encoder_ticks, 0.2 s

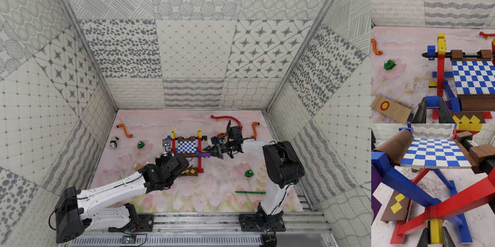R joints 15 106 58 -11 -66 -60, 323 -57 99, -4 94 -34, 100 6 5, 18. L joints -60 67 49 -34 -50 -43, 253 133 201, 86 3 -51, 4 -100 0, 16. Camera -118 57 881, 64 -1 -77, 0 -100 0
2222,3256,2708,1928,1292,1361,18,1367,2806,2607,1666,1477,1558,16

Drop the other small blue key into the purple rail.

2222,3256,2708,1928,1292,1361,0,1368,2806,2604,1666,1483,1559,0
